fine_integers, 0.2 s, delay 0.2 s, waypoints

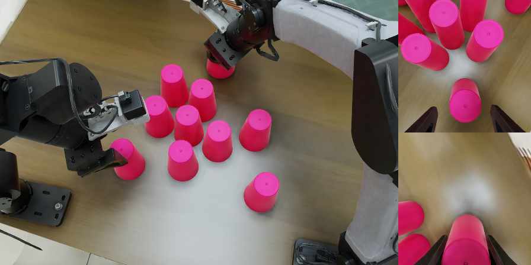R 366 -7 69, 26 41 -87, 86 -51 2, 50. L 108 124 109, 23 -43 -87, -87 -50 1, 64. Camera -96 -68 705, 39 9 -92, 21 -98 -1
36598,-741,6863,-24595,-14113,-6525,4989,10808,12385,10937,24327,-14086,6212,6427

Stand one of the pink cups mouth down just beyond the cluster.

37236,-307,7769,-24319,-13899,-6808,4824,10780,12497,10842,24281,-14151,6186,6400
